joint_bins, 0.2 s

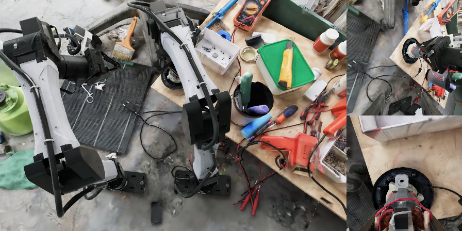R joints 26 110 110 -86 13 67, 362 -50 183, 15 -18 -97, -72 -70 2, 54. L joints 27 84 91 -88 46 3, 285 138 283, 39 -62 -69, 10 -71 70, 46. Camera -43 -43 842, 33 0 -94, 3 -100 1

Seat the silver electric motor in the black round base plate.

128 127 122 134 128 128 123 128 128 128 128 128 128 127
